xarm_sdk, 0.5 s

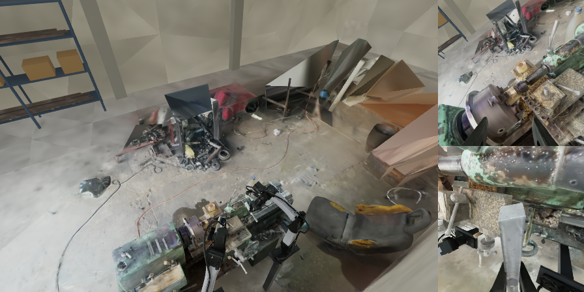R 277 -171 426, 13 48 -87, 12 -88 -47, 12. L 246 138 561, 84 -32 -45, -49 -79 -37, 46. Camera -287 427 1765, 63 -38 -68, -51 -86 0
right.set_servo_cartesian([277.1, -170.8, 425.8, -151.6, -10.0, 2.3])
right.set_gripper_position(107)
left.set_servo_cartesian([246.4, 137.6, 561.2, -140.4, -54.6, -66.1])
left.set_gripper_position(425)

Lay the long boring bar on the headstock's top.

right.set_servo_cartesian([298.5, -86.1, 455.4, -141.3, -0.3, -10.5])
right.set_gripper_position(0)
left.set_servo_cartesian([234.1, 83.8, 547.2, -130.7, -53.3, -75.0])
left.set_gripper_position(437)
